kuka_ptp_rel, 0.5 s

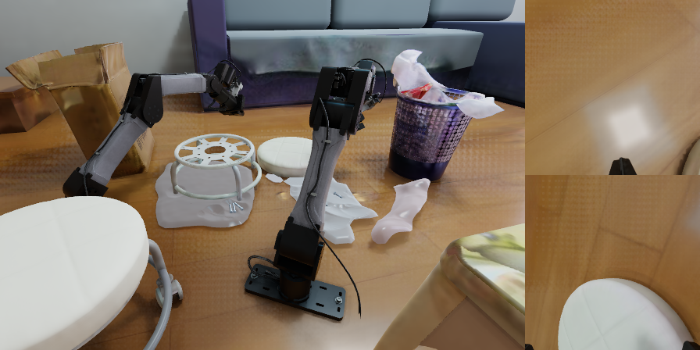R joints -6 129 123 -40 -19 44, 600 -291 170, 67 26 -70, -43 -63 -65, 92. L joints -14 144 138 -32 -1 -18, 653 114 145, 75 -18 -63, -5 -97 22, 0. Camera -361 -340 488, 81 29 -50, 34 -94 0

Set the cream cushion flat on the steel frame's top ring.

R: PTP_REL {A1 0.00, A2 6.29, A3 -0.38, A4 4.38, A5 1.36, A6 14.88}
L: PTP_REL {A1 0.97, A2 10.68, A3 6.16, A4 7.45, A5 13.11, A6 14.17}
